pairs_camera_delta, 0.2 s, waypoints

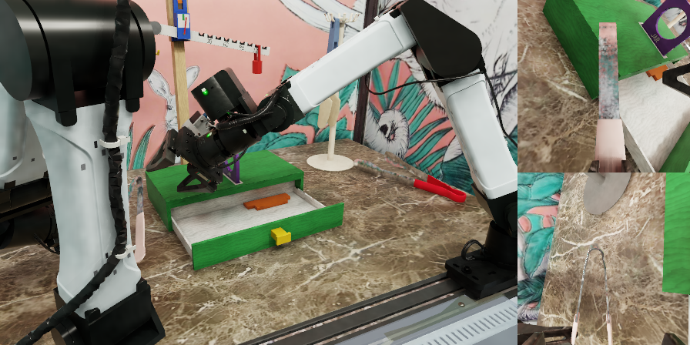R -166 7 689, -80 43 41, 59 50 63, 71. L -240 75 636, 40 5 91, 81 -48 -33, 14. Camera 410, 0 -92 -38

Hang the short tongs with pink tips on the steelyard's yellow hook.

R: position x=-8 y=+14 z=-11 rotation rx=-3.5 ry=-1.2 rz=-1.1 grip=+1 | L: position x=+1 y=+2 z=+0 rotation rx=-0.5 ry=+0.1 rz=-0.3 grip=-14
